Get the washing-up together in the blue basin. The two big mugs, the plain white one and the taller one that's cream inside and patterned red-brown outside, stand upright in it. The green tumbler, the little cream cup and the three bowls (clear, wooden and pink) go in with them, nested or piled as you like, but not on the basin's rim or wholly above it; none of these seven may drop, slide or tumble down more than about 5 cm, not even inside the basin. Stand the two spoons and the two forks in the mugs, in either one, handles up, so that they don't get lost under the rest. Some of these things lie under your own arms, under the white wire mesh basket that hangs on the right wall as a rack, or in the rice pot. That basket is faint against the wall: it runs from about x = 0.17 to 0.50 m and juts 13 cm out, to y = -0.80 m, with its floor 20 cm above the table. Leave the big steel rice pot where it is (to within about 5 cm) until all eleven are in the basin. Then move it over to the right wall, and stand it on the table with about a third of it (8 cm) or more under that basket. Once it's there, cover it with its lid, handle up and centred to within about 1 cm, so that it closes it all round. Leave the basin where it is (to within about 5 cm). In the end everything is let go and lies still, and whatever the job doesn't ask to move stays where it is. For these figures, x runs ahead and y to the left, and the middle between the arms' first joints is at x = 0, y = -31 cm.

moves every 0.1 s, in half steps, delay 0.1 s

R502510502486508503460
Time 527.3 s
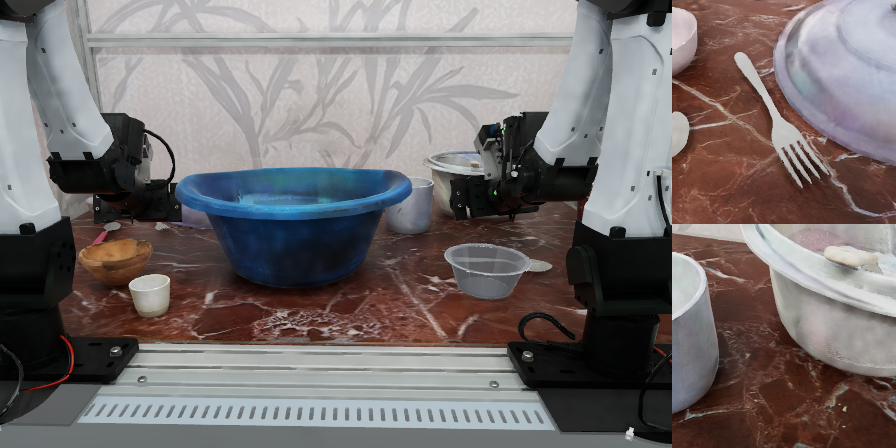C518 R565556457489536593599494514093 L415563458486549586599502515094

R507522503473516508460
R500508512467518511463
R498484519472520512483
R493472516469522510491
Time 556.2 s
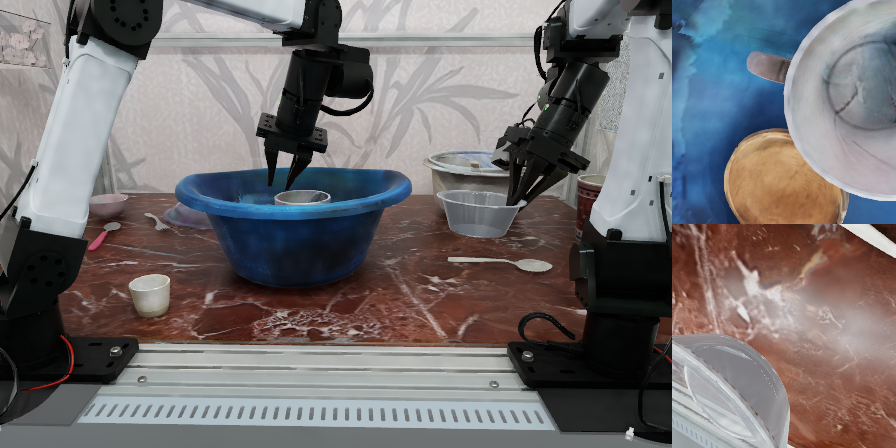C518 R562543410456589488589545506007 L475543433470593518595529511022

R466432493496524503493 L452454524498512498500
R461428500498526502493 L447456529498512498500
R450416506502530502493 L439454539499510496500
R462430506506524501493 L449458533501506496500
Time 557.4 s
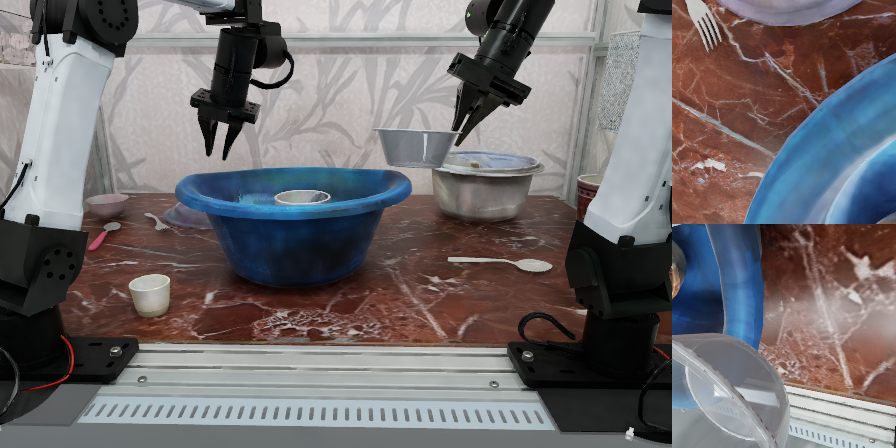C518 R537523411457590495589542482007 L447535452472595515596528505022

R439482553518524500493 L459484547511510494500
R433486554516526501493 L459490551511512494500
R415486556518524500493 L453496561511510494500
R433484552519520502493 L462498553509508494500
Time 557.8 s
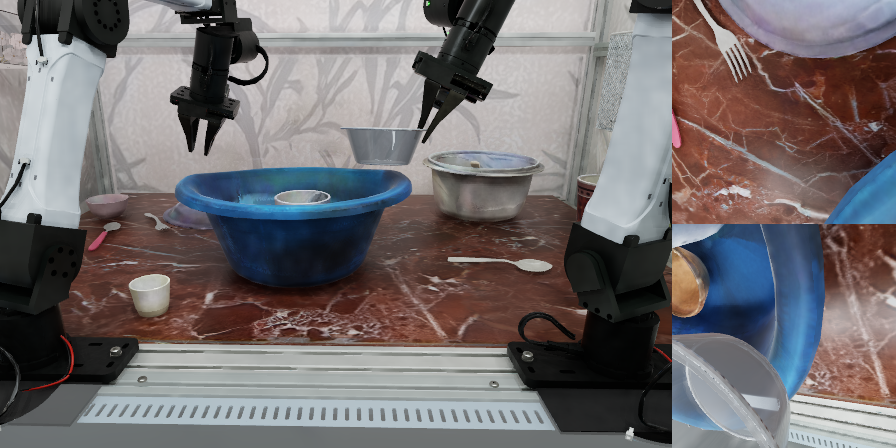C518 R527523413459591498589539476007 L438535458474595517596526504022

R433484552521522504493 L462508555509508496500
R427482552521524504493 L462520557507510496500
R411484553522524506493 L455526562507510496500
R424482548522520506493 L462522553505508497500
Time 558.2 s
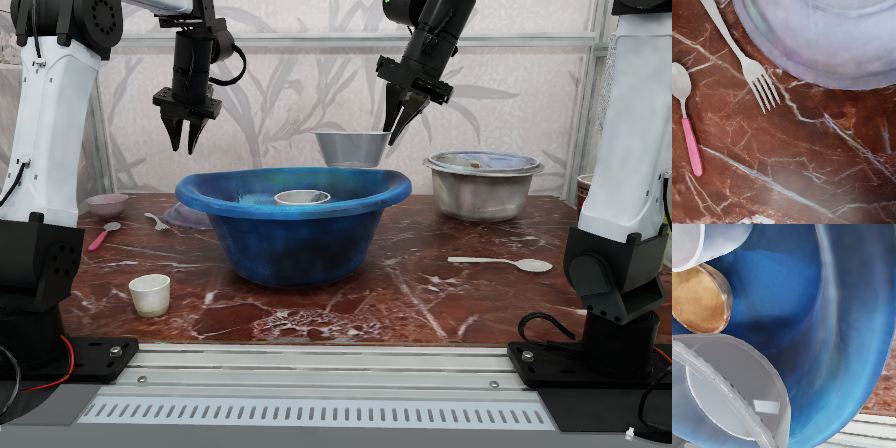C518 R516524415461592501588538471007 L429537465475595519597525503022

R424486550522522508493 L460522555507510496500
R420486549522524510493 L462520557509512496500
R406488548525524511493 L453524562509510496500
R421486545523520512493 L460520555509508496500
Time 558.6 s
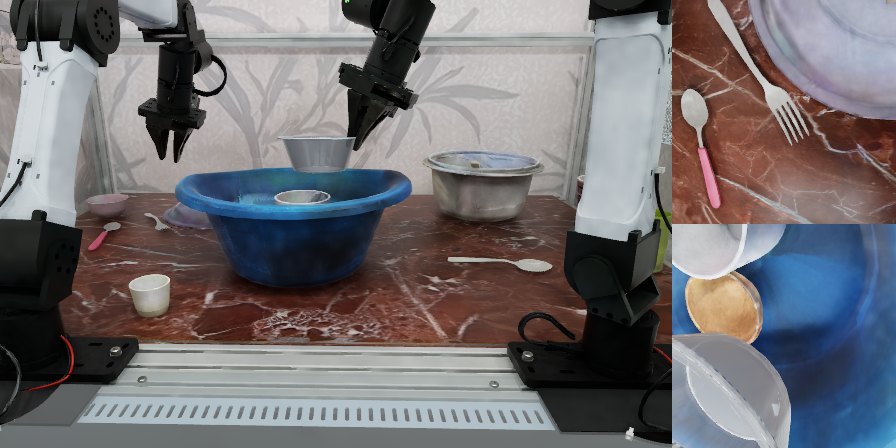C518 R504527417462592506586537466007 L420542471476595519597524501022

R423494544523518514493 L460522555509508496500
R419500545524518516493 L460522553509508496500
R409508543524516516493 L451526559511508496500
R422504538521512514493 L459520551509506496500
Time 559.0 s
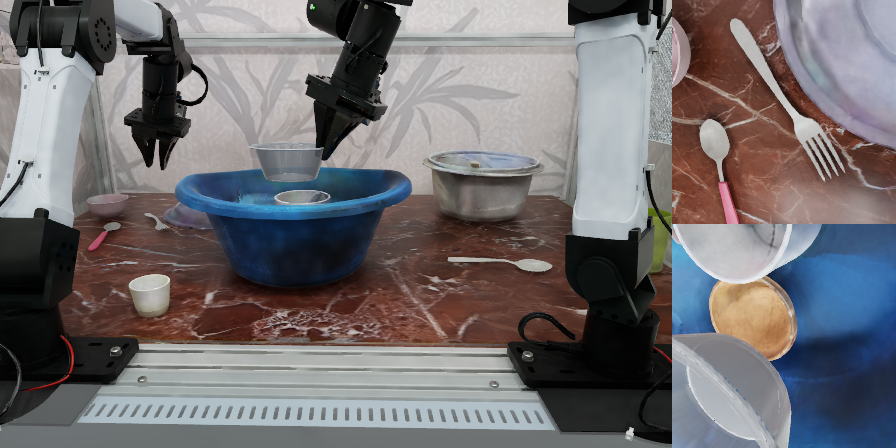C518 R494531418462592510584539463007 L412547477477595520597523500022

R436518535519510513494 L455522550510506498500
R448528533519506513494 L454522554512506498500
R453534528518504511494 L454522554512506498500
R468548525516502509494 L444528556512506498500
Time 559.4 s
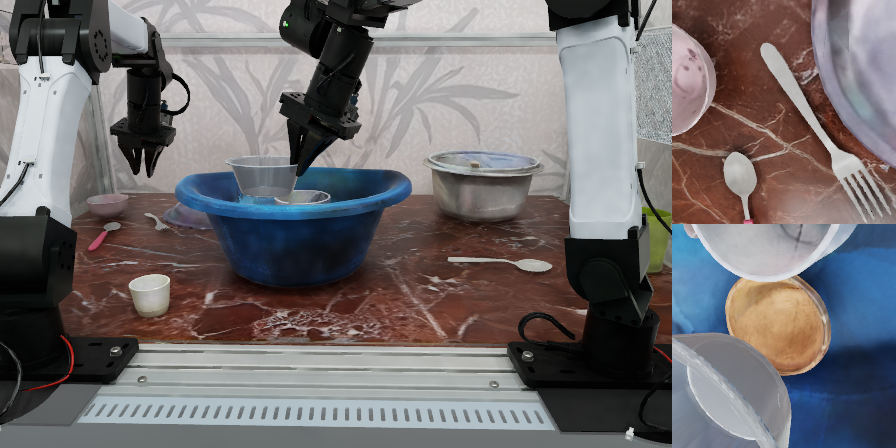C518 R487538418461591512583540462007 L403551482478595521597522500022

R479544529514504509493 L446526554512506498500
R486530531516504509494 L461520549512506498500
R486522533516504511494 L476512542512506498500
R487520535516504511494 L487506535510506498500
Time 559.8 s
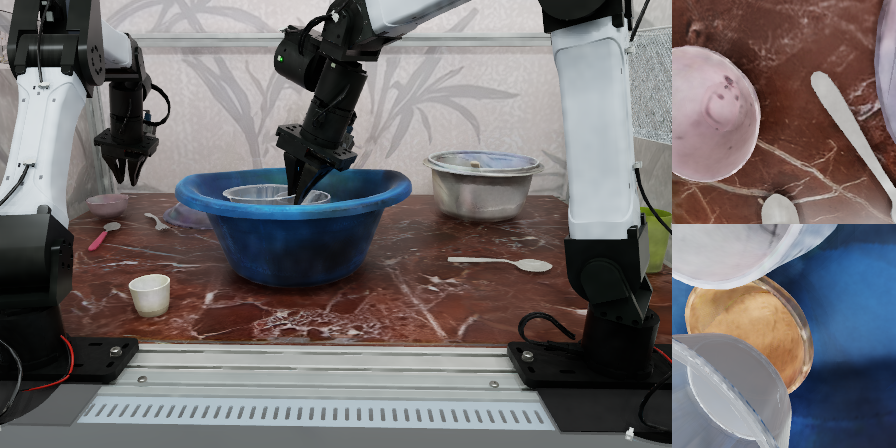C518 R487547417462592511584539462007 L393556487478595522597522500022

R490524533514504509494 L492502532510506498500
R490518533514504509494 L492502530510504498500
R488512533514504509494 L491504524508504498500
R490508533514504509494 L493504524508502498500
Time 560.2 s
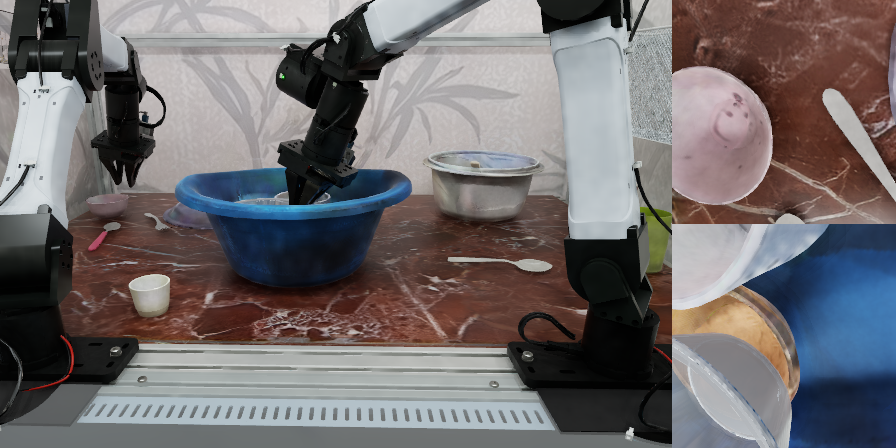C518 R488553417462592511584539462007 L392557489479595523598522499022

R490506531514504509494 L495502524508502498500
R490506531514504509494 L495502524510502498500
R492506530514504507494 L494502522510502498500
R492506530514504507494 L494502522508502498500
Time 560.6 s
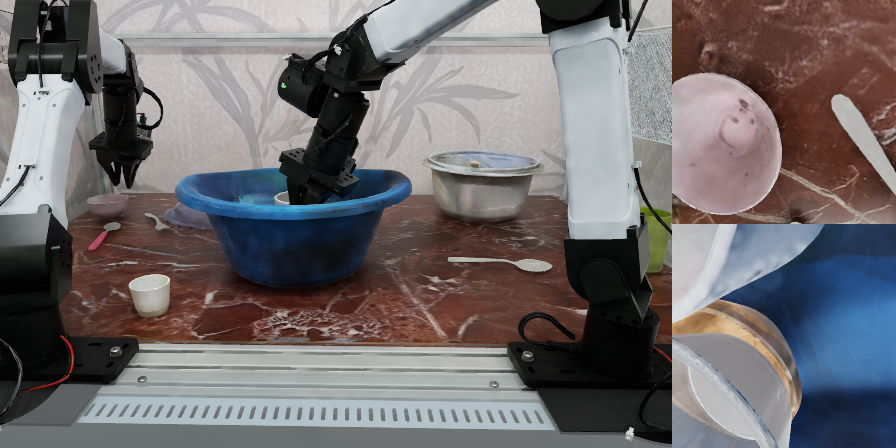C518 R488555417462592512584540462007 L390558490479595524598522499022

R492502530514504507494 L498504519508502498500
R492496530514504507494 L502504518506502499500
R490492531514504507494 L503502516506502499500
R492490530514504507494 L503502516506502499500
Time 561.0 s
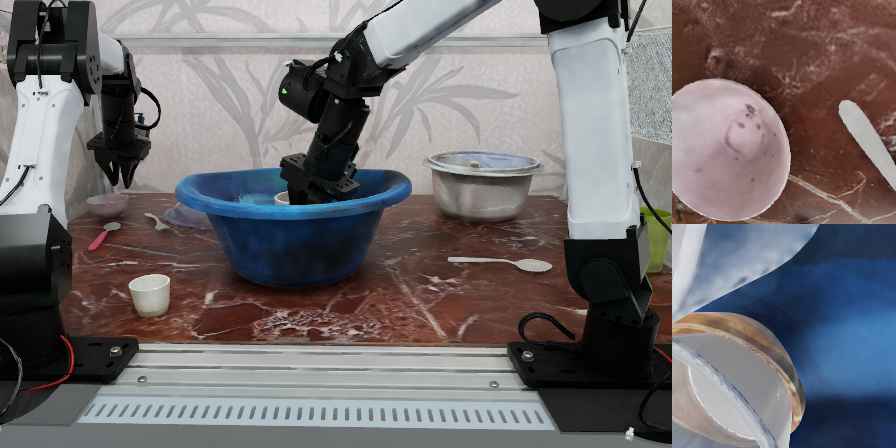C518 R488557417462592512583540462007 L389558490479595525598522499022

R491490528514504507494 L503500516506502499500
R491492528514504507494 L503500514506502499500
R493490526511502506494 L502498512
R495490524511502504494 L502498508
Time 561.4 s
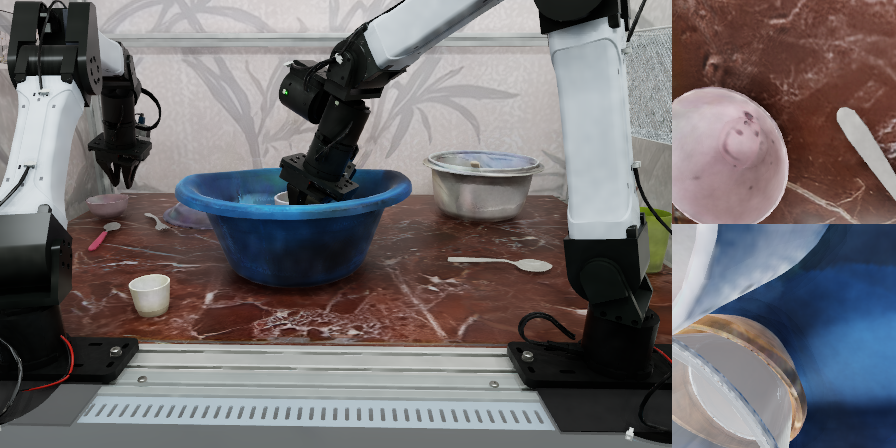C518 R487557418460591513583542462007 L390558492480594527598521499022

R496490521509502504494 L503500504
R497492517507502503494
R500494510
R503496504
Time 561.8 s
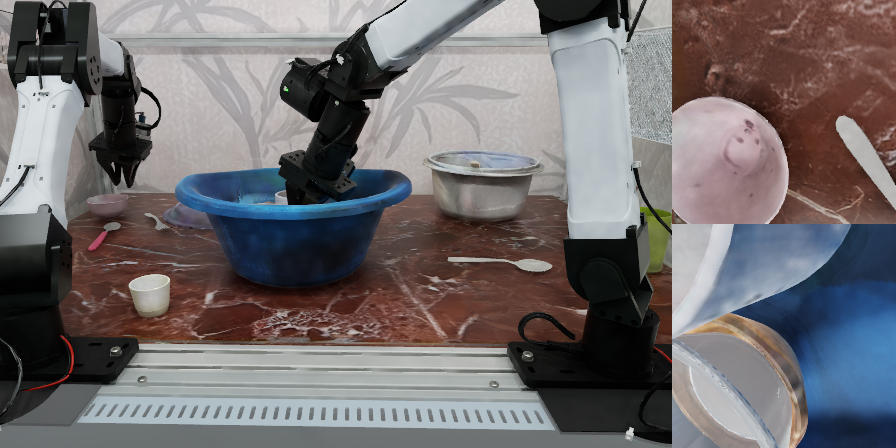C518 R486556421458589517581545463007 L390558493480594528598521499022

hold
hold
hold
R502498500500500498514 L497518505500500500511
R502498500500500498513 L494530511500500500511
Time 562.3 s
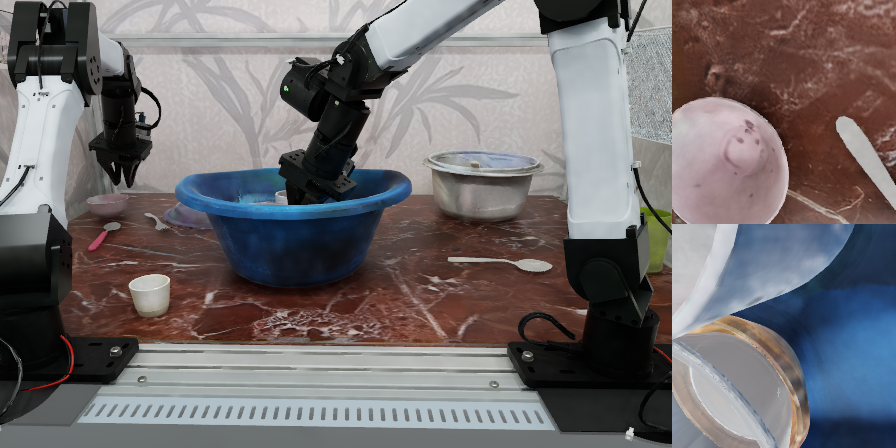C518 R486556421459589517582545463009 L390558493480594528598521499027

R502498500500500500510 L493538516500500500506
R496496493 L492540512
R493496487 L492530510
R493498487 L491520508
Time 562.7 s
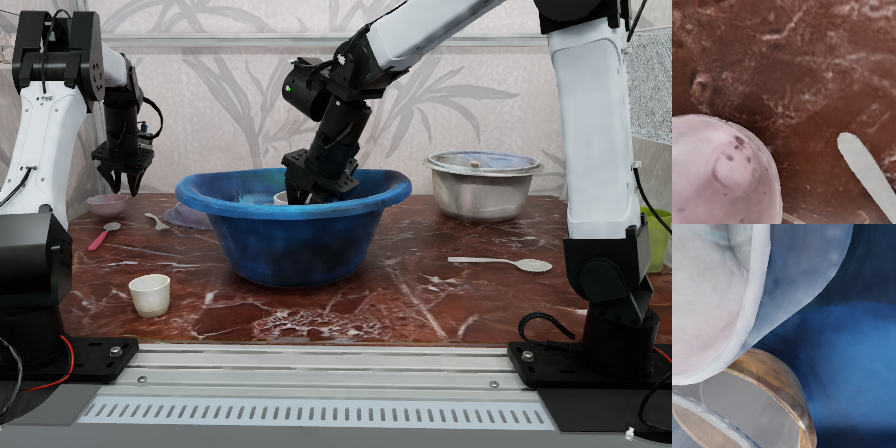C518 R488556422460590519581544462019 L389564495480594527598521499032

R494498489 L491516508
R494496491 L491520504
R496498493 L490526502496500499500
R497498495 L490528500
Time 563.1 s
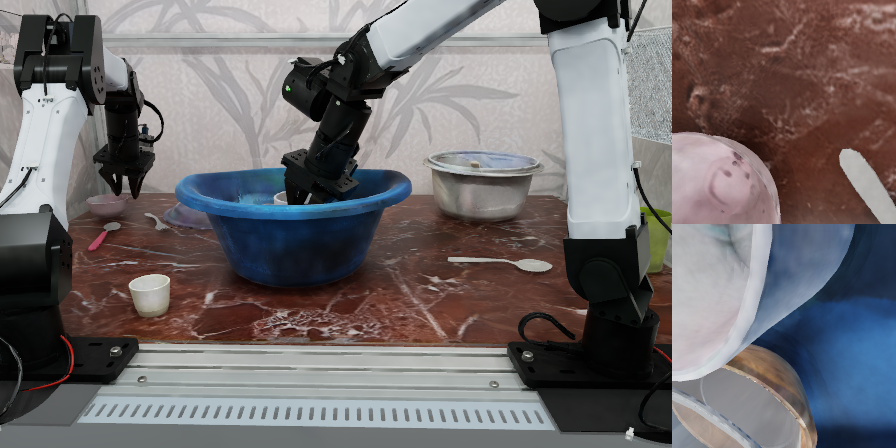C518 R487556422459590518581545463019 L389565496480594529598521499032

R499498496 L489524498
R499498496 L491510498
L492498500
L494496499
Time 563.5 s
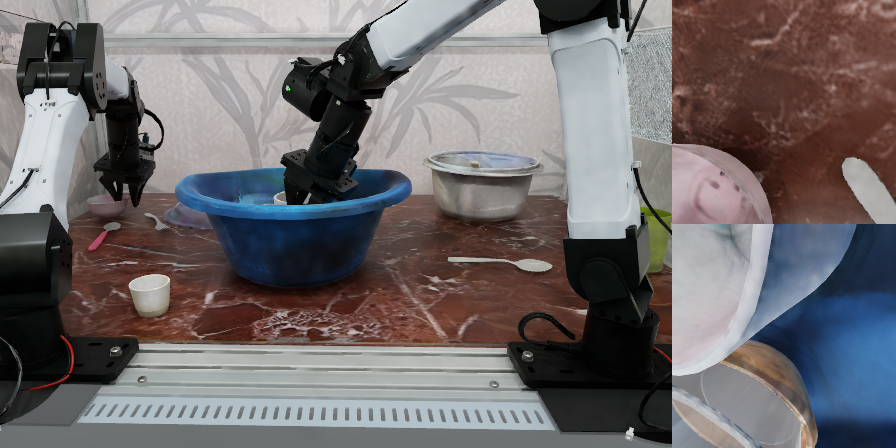C518 R487556421459590517581544463019 L389569496480594526598521498032

L494496499
L494496499
L494496499
L494496499
L498496500
L500496502
L500496502
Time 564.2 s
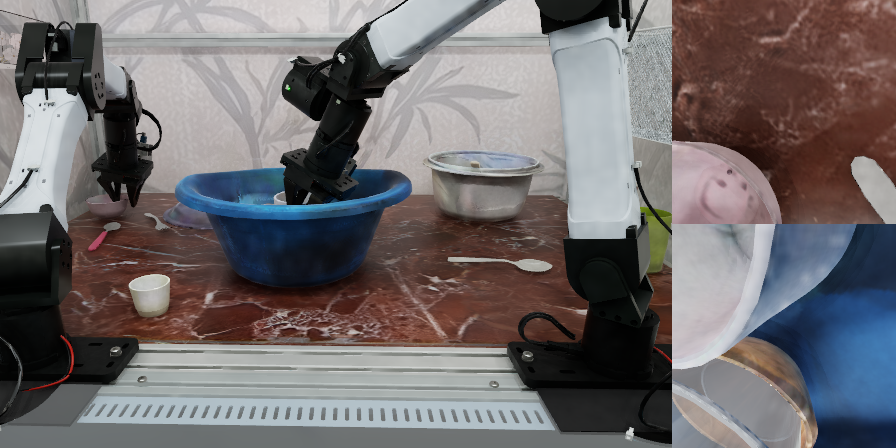C518 R487556421459589517581545463019 L388569496480594527598521498032

hold
hold
L504502497
L502502498
hold
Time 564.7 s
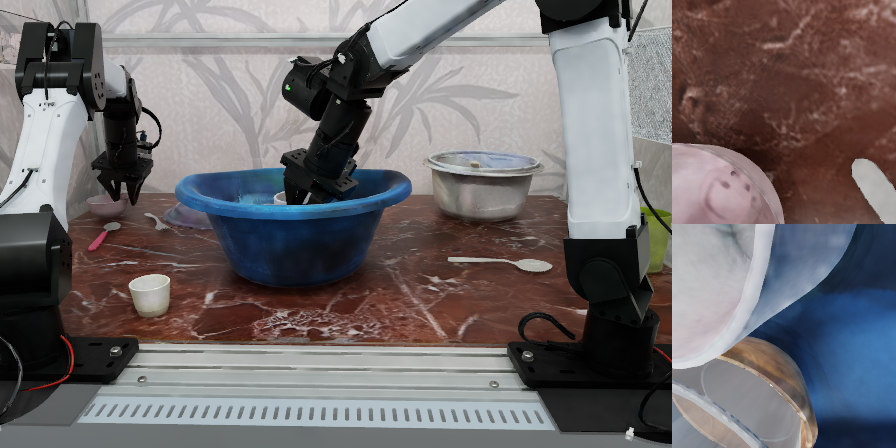C518 R487556421459589517581545463019 L388568496480594527598521499032

hold
hold
hold
R513478493497500495515 L502502500500500500467
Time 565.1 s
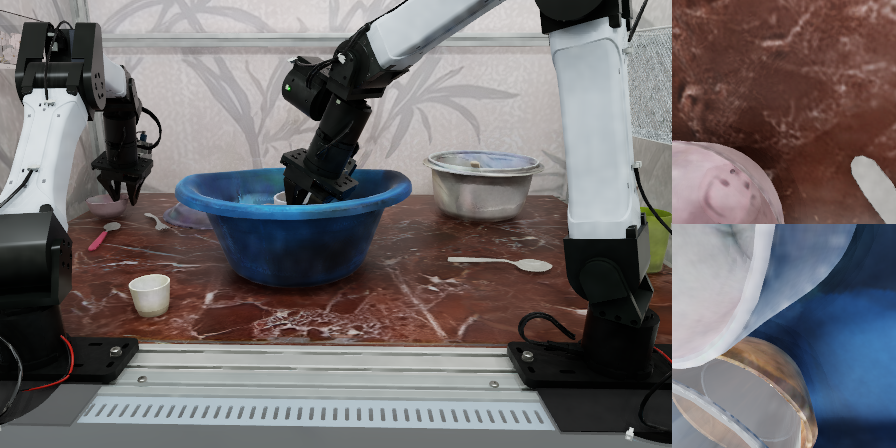C518 R487556421459589517581545463019 L388568496480594527598521498032

R527456482494500491515 L502502500500500500467
R535428483498492490508 L502502500500500500487
R540410488503486493500
R535430493503486493500
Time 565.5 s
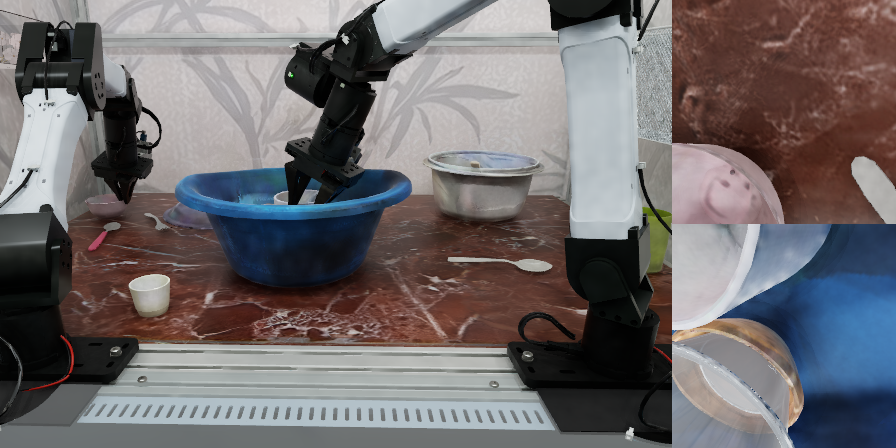C518 R490547419461591515584542465034 L388568496480594527598521498004

R551450500500488490500
R566464511497490486500
R579460519499488486500
R558464513500490492500
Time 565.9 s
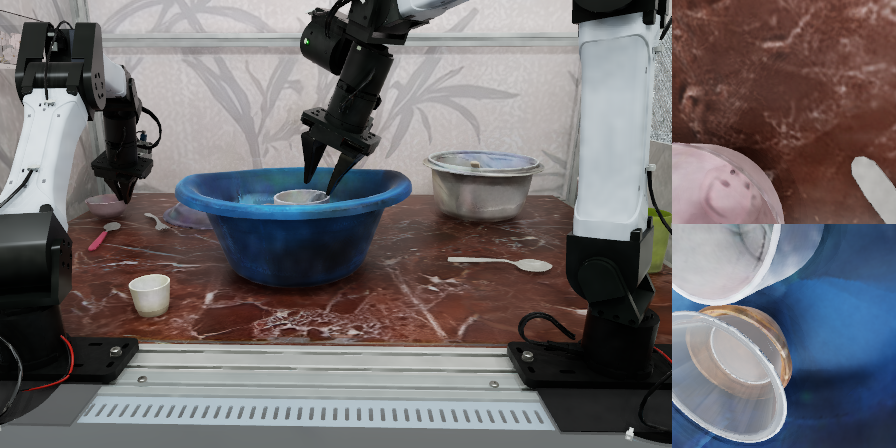C518 R499540420465592515587538470034 L388568496480594527598521498004

R558466513500488492500
R565474517500488492500
R577474525502488489500
R562478522502490491500
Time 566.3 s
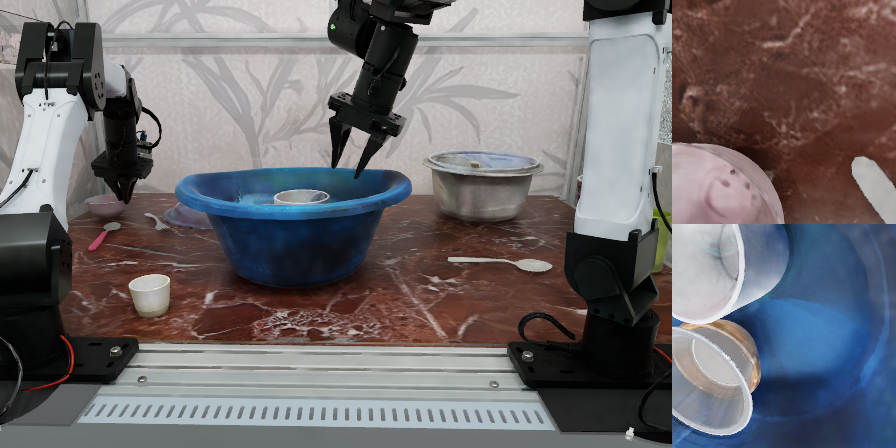C518 R509535424468594515590535473034 L388568496480594527598521498004

R559480521502488491500 L500486492498498500496
R564484522502488489500 L501470485496498499496
R579488529502488487500 L500454480492496500496
R566488523500490490500 L500450482492496500496
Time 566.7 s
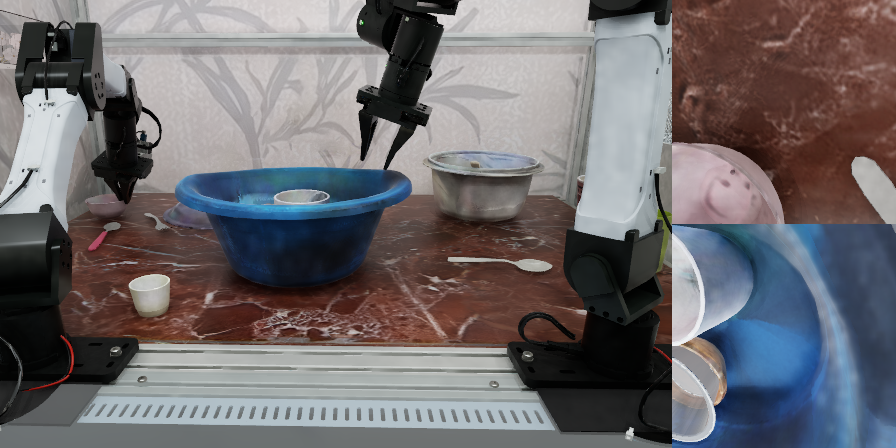C518 R520533428473595515593530477034 L388568495481595524598520498004

R566490521502488489500 L507436484496494501496
R568492523502488489500 L516436480498492502496
R581494528502488487500 L523432471496490503496
R568492525502492489500 L520430478498492502496
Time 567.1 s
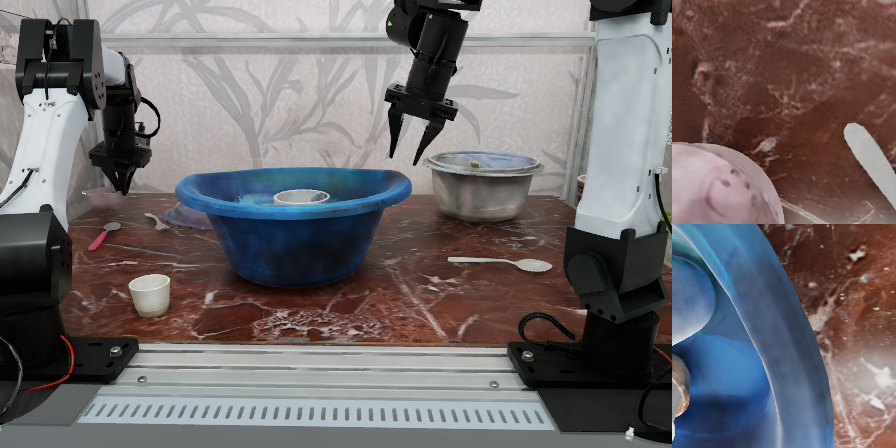C518 R531533432477596514595525480034 L390563492481596520598519499004

R566496525502490487500 L528408478503492505496
R570500525501490485500 L533392473507490507496
R582504530499490486500 L541386463506490507496
R571506528499492486500 L536394468507492507496
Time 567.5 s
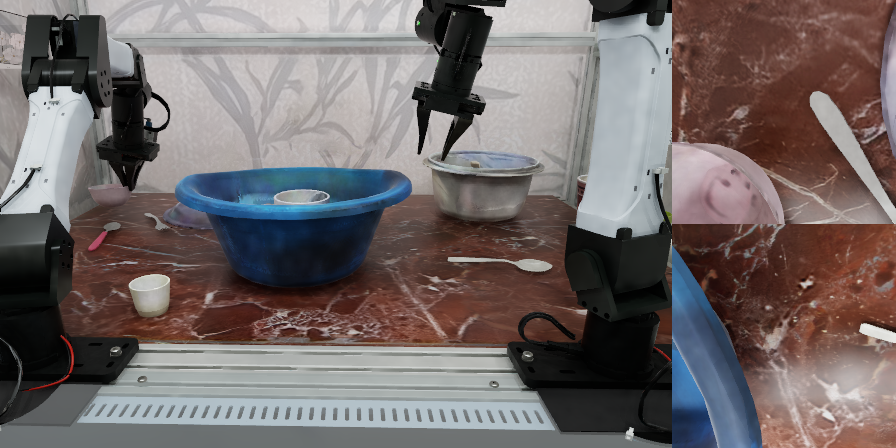C518 R542532435482597516596521484034 L396557489481597517598520500004

R569510527497490486500 L537400462506492507496
R571518528495490485500 L538408458506490507496
R582520532495490485500 L545406450504488507496
R571520528495492487500 L536416456506490507496
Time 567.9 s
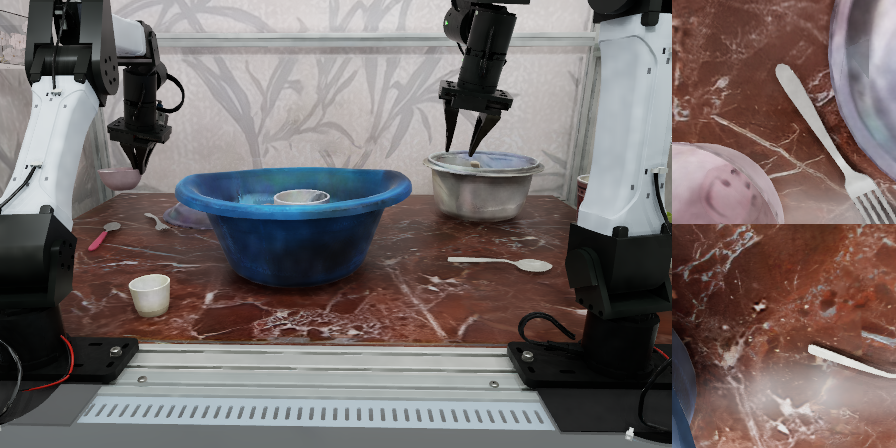C518 R554532439487598516598515486034 L404548484479596517598521501004

R569518527495492487500 L541422451506490507496
R569518529495490487500 L542426447504490507496
R580520535495492485500 L549426439504488507496
R567518527494494489500 L536432454506490507496
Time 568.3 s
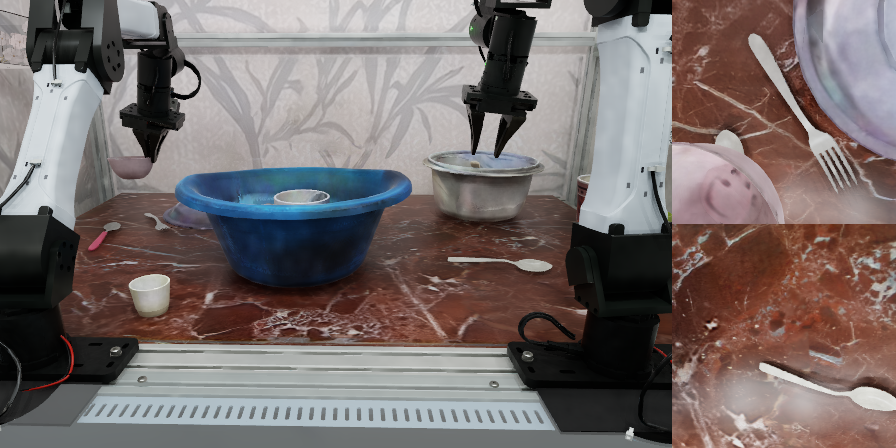C518 R565533443493598517599509489034 L413542479478596516598522503004

R560518525494494489500 L538436447506490507496
R558518525494494491500 L539438443506490507496
R567518527494494491500 L546438436506490507496
R558518523494496493500 L532438449507490507496
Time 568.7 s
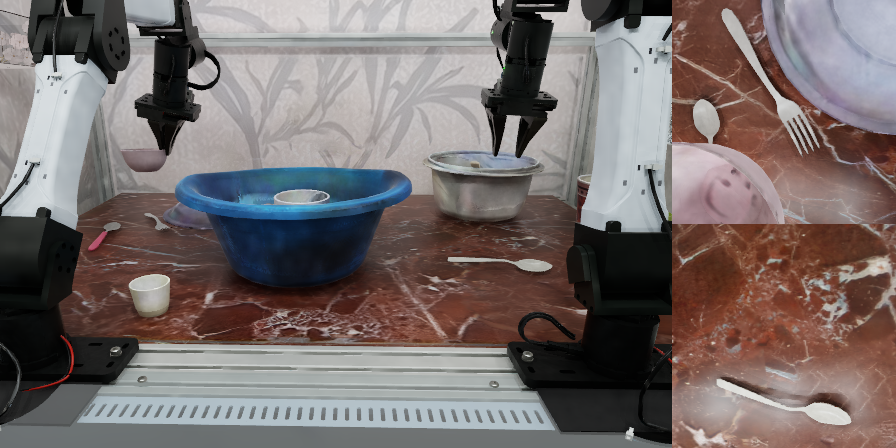C518 R574534447497599516600504491034 L422538472477596515597523503004

R553518520494496493500 L536440448507490507496
R549518521494496493500 L535444442507490507496
R554518526494496493500 L541446430506490509496
R547518521495498495500 L529446443507490507496
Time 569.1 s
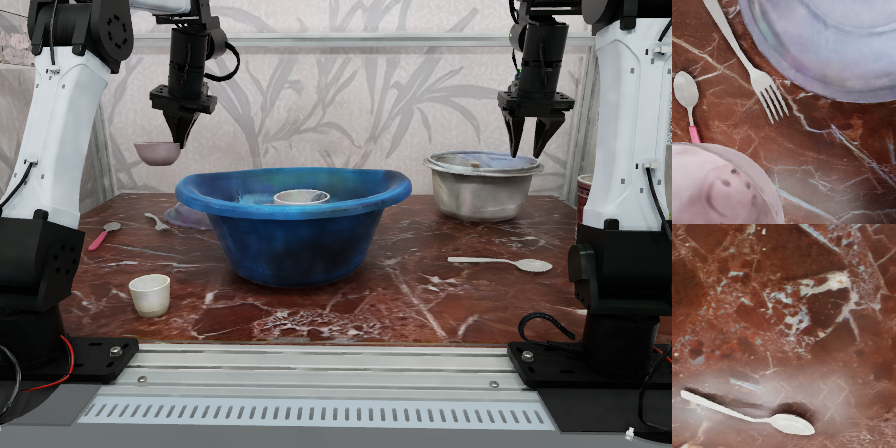C518 R582535449501599516600500493034 L431534465476596515597524504004

R545518520495498495500 L534444444509490506496
R542518518495498495500 L535448440511490506496
R548518523495498495500 L539450431509490506496
R540520518495500497500 L527452443509490506496
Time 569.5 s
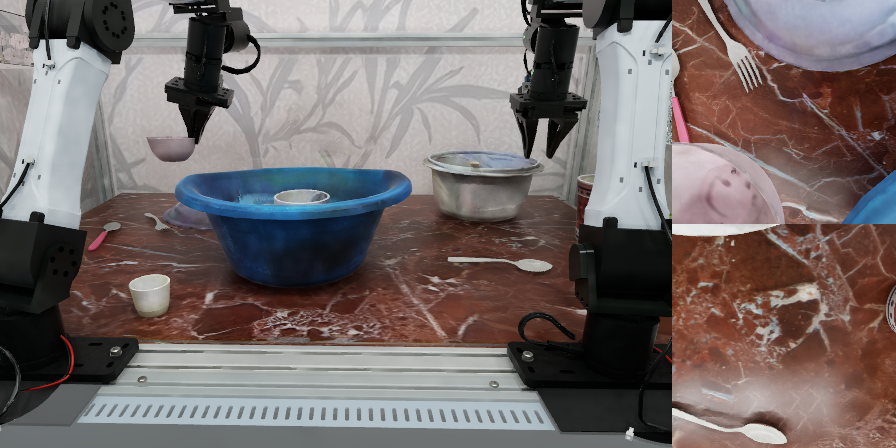C518 R588535451504599516600497494034 L441531457475595516597525505004

R538520517495500497500 L532452447511492504496
R536518517495498497500 L531458443511490504496
R541518520 L538460435511490504496
R536518517497500496500 L528460445511492504496
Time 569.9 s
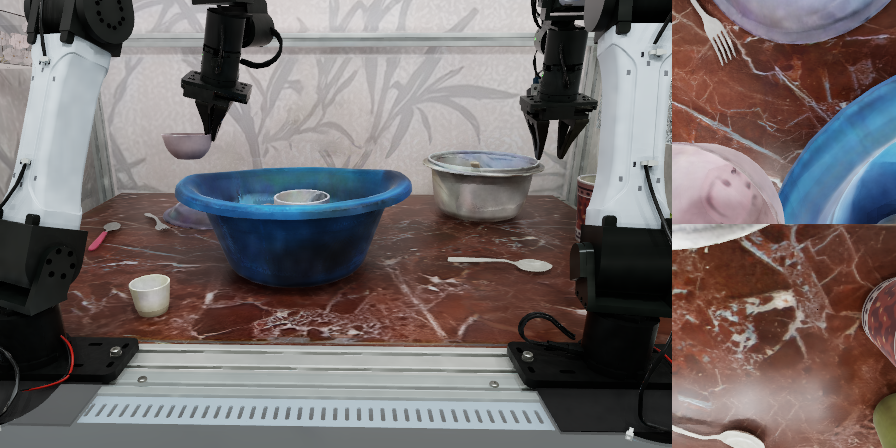C518 R593536453506599516600495495034 L450529450475595518597524506004

R534520516 L532466447513494502496
R532518516497500496500 L532474445512492500496
R537520519 L539478441512492500496
R533520520497500496500 L532474455514494499496
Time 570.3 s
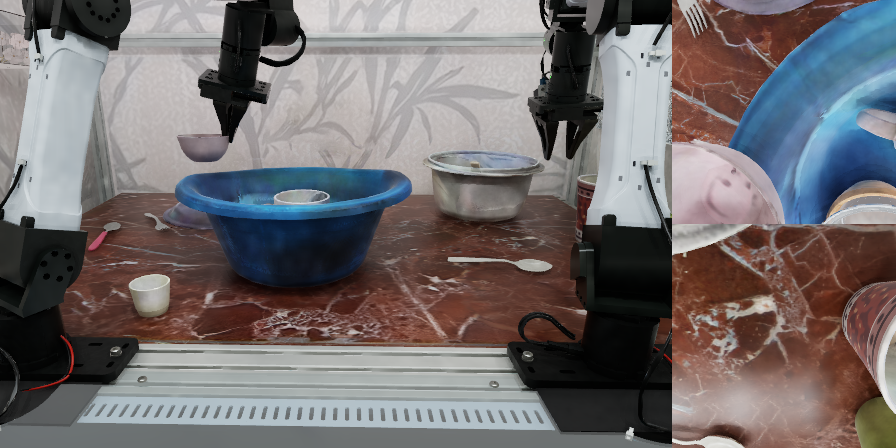C518 R597536454507599515600493495034 L459529441476595519597524505004

R531518520 L534480458514494497496
R528518519 L534486456514494497496
R532518518498500498500 L541492453514494497496
R528520517 L535488462514496497496
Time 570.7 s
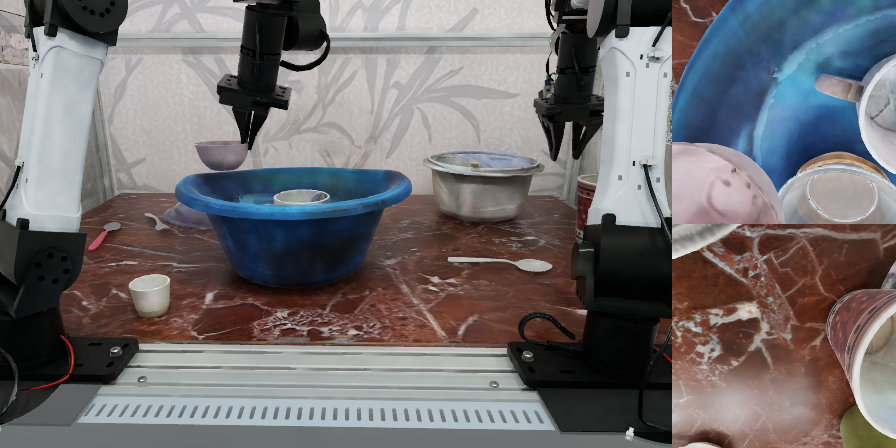C518 R601536455509598515600492496034 L468531434477595520597523504004

R528520517498500498500 L536494464515496495496
R526520517 L534502465515498493496
R528518517498500498500 L539510460515500493496
R526518517 L532500469515500493496
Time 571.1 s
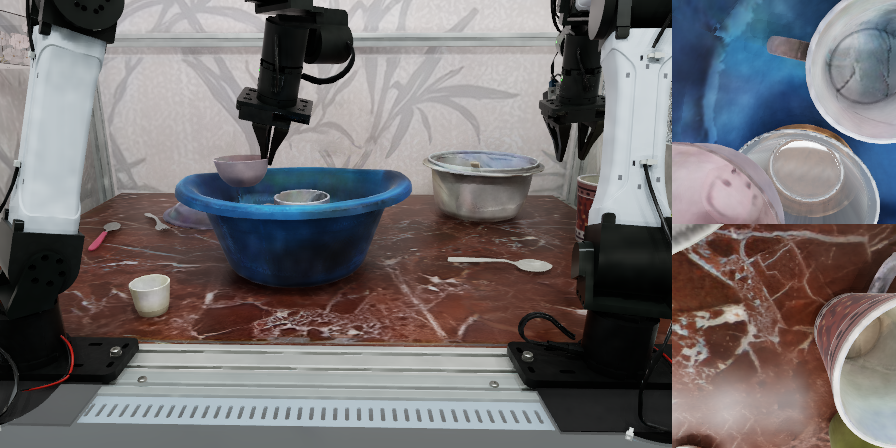C518 R603537455510598515600491497034 L476537426479595522598521502004

R526518517498500498500 L529510474513502493496
R526520515 L522520477511502496496
R527520515498500498500 L516528478510504498496
R526520515 L506528491510502498496
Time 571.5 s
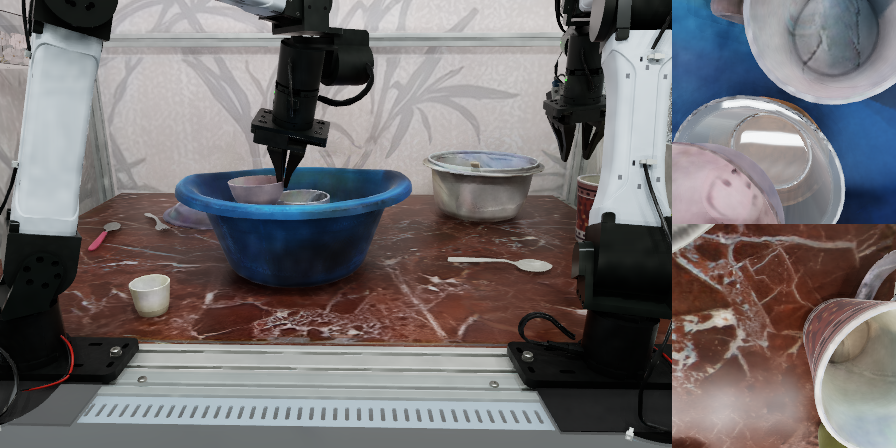C518 R606537456511598515599490498034 L481544420480595523598521498004

R522520516 L500522502511500496496
R517520515 L490516512511496496496
R517520513 L489506516511496496496
R517518513 L491496518511496496496
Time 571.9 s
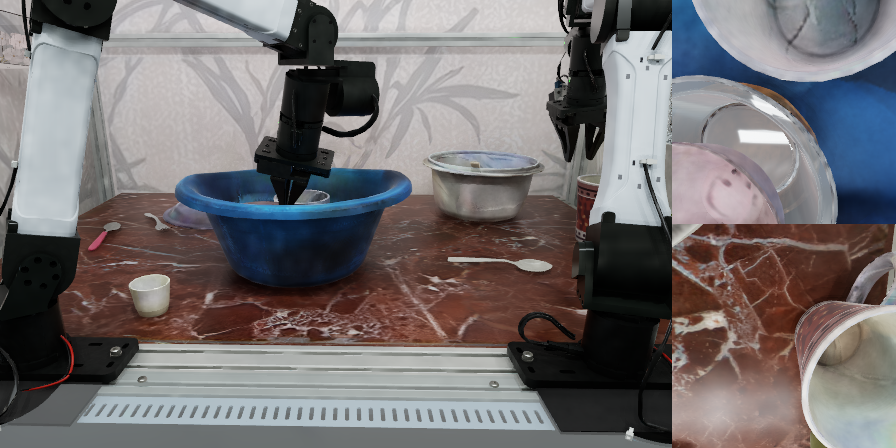C518 R607537457511598515599489498034 L482553418480595523598522496004

R517520513 L489490518511496496496
R515520513 L489488515510498498496
R515520511 L486490513510498498496
R515520511 L486488513508498500496
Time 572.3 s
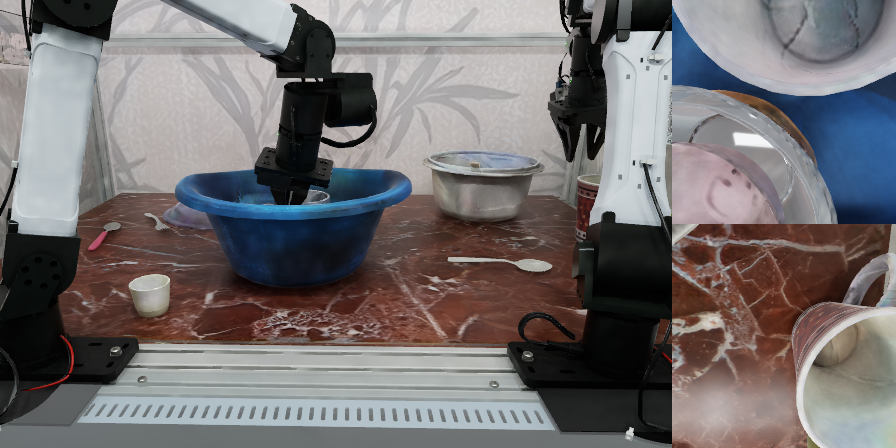C518 R607537457511598515599489498034 L482556419481595524598520497004

R515518511498502500500 L484488513508498500496
R510516510 L486484513508498500496
R506510507 L486482511508498500496
R503502504 L487480509506498501496
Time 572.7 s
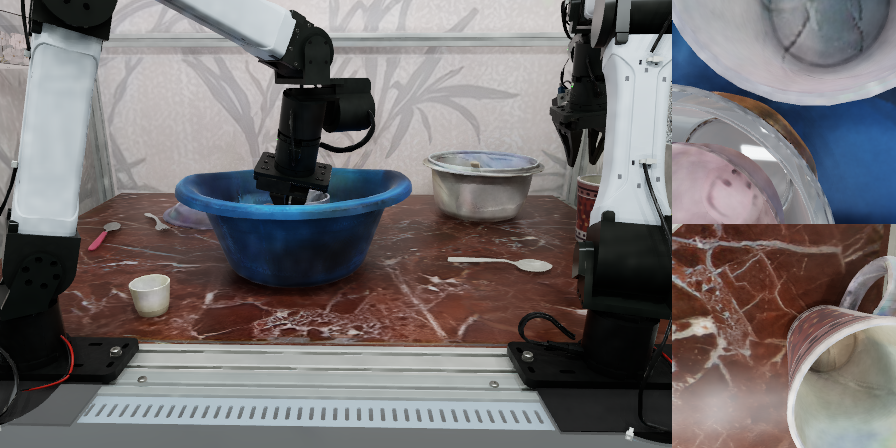C518 R609540458511598514599489498034 L482557419481595524598520497004

L487480509506498501496
L487480509506500501496
L487480509506500501496
L487482509506500501496
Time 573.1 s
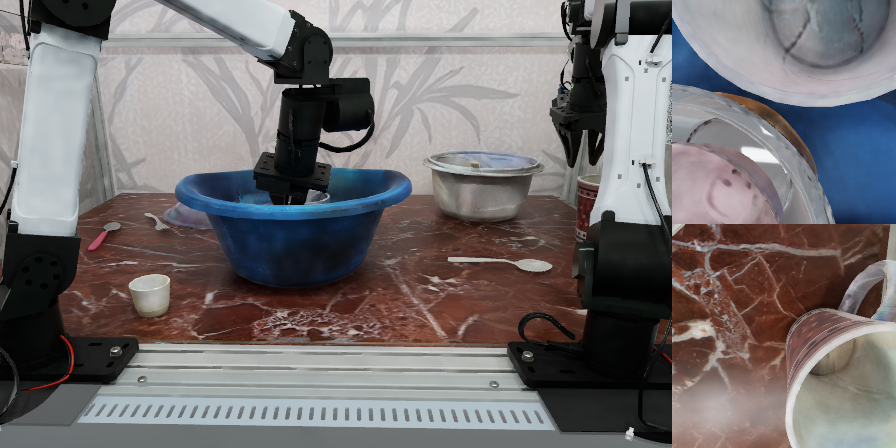C518 R609540458511598514599489498034 L481557420481595525598520498004

L491482508
L493488504
L496494501
L496498499
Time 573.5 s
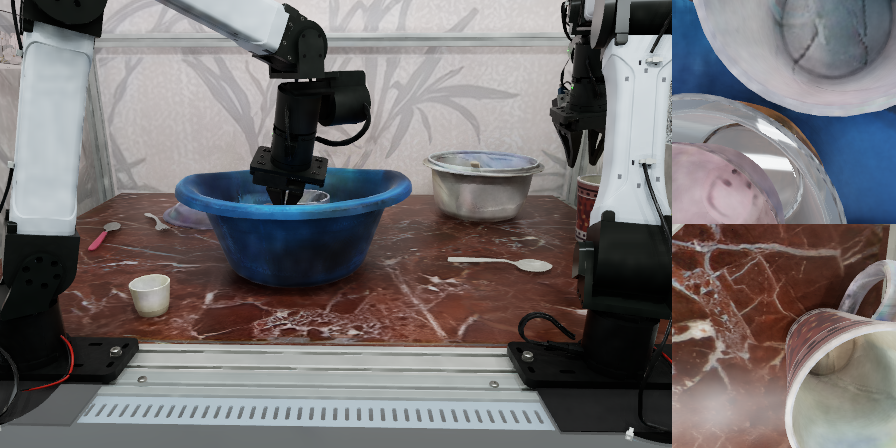C518 R609540458511598514599489498034 L480555421482594527598520498004

hold
hold
hold
hold
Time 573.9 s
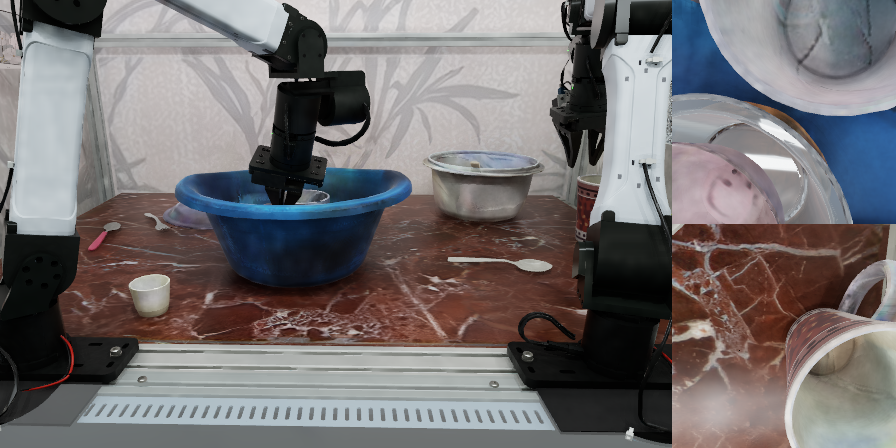C518 R609540458511598514599489498034 L480555421481594527598520498004

hold
hold
R502496508514506497505 L502500500500500500514
R503494516528514496505 L502500500500500500513
R502494512536518495500 L502500500500500500510
